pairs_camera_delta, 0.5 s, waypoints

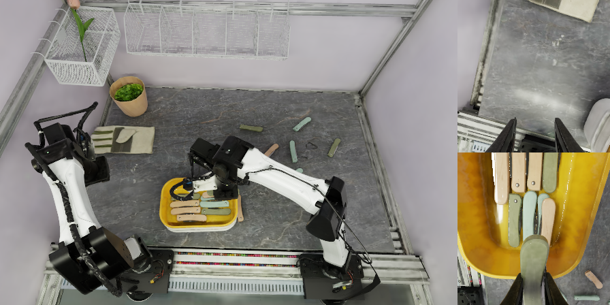R -16 117 802, -8 46 89, -8 -89 45, 23. L -392 74 799, -9 26 96, 96 -24 16, 40. Camera 936, 2 -48 -88

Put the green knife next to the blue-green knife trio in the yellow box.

R: position x=-27 y=+42 z=+54 rotation rx=-1.6 ry=+4.8 rz=+0.9 grip=-18 | L: rotation rx=+0.0 ry=-0.1 rz=+0.0 grip=-1
